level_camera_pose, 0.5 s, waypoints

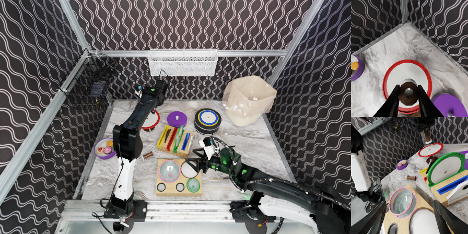R 69 684 323, -87 26 43, 50 42 76, 78. L -183 666 626, -51 72 47, 65 -3 76, 29. Camera 870, -1 77 63, 100 1 0
R517671331413526543550542576078 L454667407449572547565497576029

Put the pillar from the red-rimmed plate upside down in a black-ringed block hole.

R505669332405517527532547582080 L459663392477590536560484578000
